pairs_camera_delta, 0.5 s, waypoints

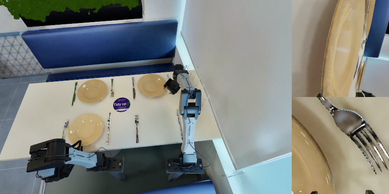R 161 -49 1141, -30 34 89, 74 67 -1, 50. L -399 286 938, 11 -56 82, -2 -83 -56, 35. Camera 972, -2 -55 -83

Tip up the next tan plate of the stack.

R: position x=+0 y=+0 z=+0 rotation rx=-0.1 ry=+0.1 rz=+0.0 grip=-1 | L: position x=+0 y=-3 z=-43 rotation rx=-1.3 ry=+0.7 rz=+4.6 grip=+1
